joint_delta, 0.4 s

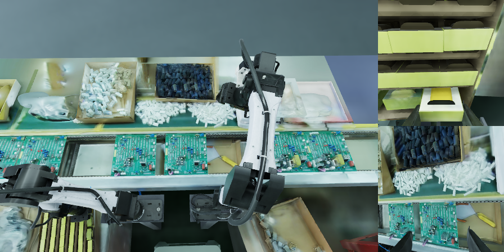R joints -15 81 85 -71 -24 0, 316 -170 261, 47 31 -83, -7 -92 -38, 59. L joints 85 129 37 3 3 -13, 29 400 -155, 6 1 -100, 99 14 6, 43. Camera -118 -26 872, 48 -2 -88, -2 -100 1

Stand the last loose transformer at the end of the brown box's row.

R500500500500500500501 L489534512514475488457
